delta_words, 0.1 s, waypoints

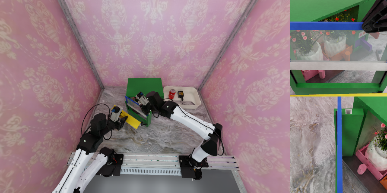R -30 605 399, -63 62 47, 60 1 80, 4. L -144 599 320, 54 38 75, 81 -1 -58, 50. Camera 889, 0 78 63, 100 0 0

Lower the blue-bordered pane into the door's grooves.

R right 2 down 26 near 1 tipnear 1 close 4 L up 1 tipaway 0 close 12
